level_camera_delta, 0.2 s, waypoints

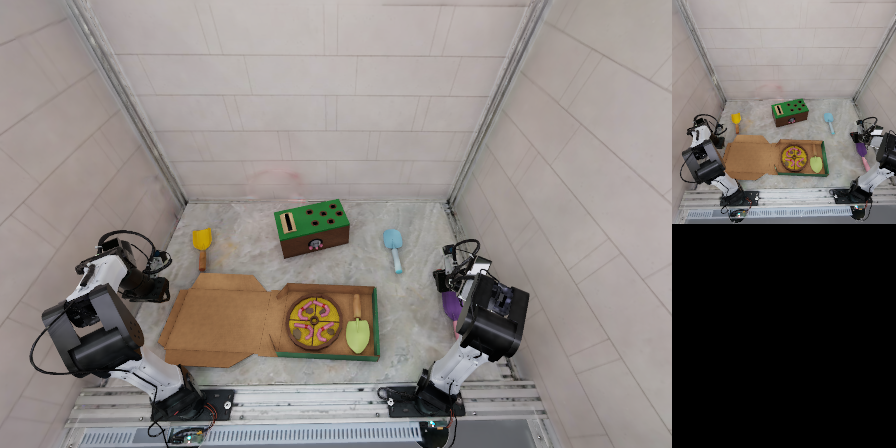R 369 867 505, -14 69 71, -98 -1 -18, 33. L -532 814 388, 0 99 14, -100 -1 4, 41. Camera 893, 1 77 64, 100 -1 0

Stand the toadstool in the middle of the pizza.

R500474499500500500497 L500500500500500500501
